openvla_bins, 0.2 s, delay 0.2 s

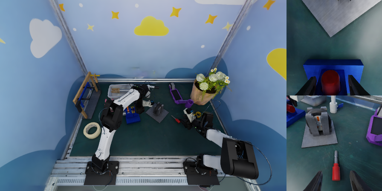R 293 168 886, -56 -20 81, 77 -48 41, 44. L -32 116 951, -1 59 81, 24 79 -57, 55. Camera 870, 0 -65 -76

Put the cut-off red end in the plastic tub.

128 128 128 128 128 128 115 128 128 128 128 128 128 152
